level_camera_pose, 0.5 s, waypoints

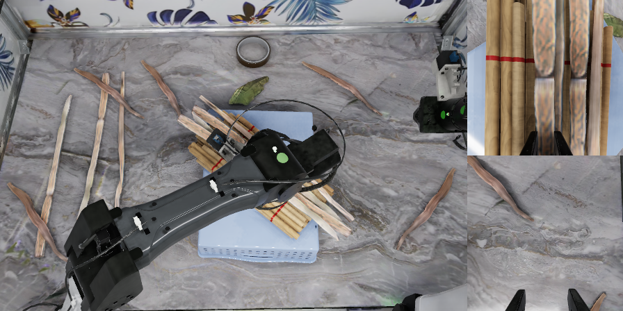R 389 684 394, -1 88 47, 100 0 1, 37. L 35 695 282, -15 87 46, 61 -28 74, 15. Camera 838, -1 91 41, 100 1 0
R597671349499588547600500501037 L509674320485587546561472574015

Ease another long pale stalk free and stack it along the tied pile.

L509674320485587546561471574027
